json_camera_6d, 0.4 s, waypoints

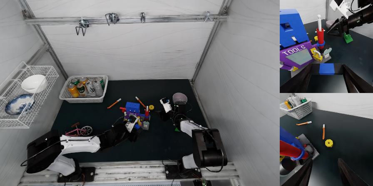R 141 123 917, -56 -18 81, 80 -38 47, 61. L -18 210 812, 66 -21 73, 71 50 -50, 71. Camera 879, -1 -65 -76
{"right": {"position": [0.141, 0.123, 0.917], "rotation": [-0.223, -0.909, -0.351, 0.798, -0.377, 0.469], "gripper": 0.061}, "left": {"position": [-0.018, 0.210, 0.812], "rotation": [0.260, -0.841, -0.474, 0.709, 0.499, -0.497], "gripper": 0.071}}

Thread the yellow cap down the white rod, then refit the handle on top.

{"right": {"position": [0.118, 0.108, 0.970], "rotation": [-0.503, -0.864, 0.030, 0.798, -0.450, 0.402], "gripper": 0.062}, "left": {"position": [-0.018, 0.210, 0.812], "rotation": [0.258, -0.841, -0.475, 0.710, 0.499, -0.498], "gripper": 0.061}}
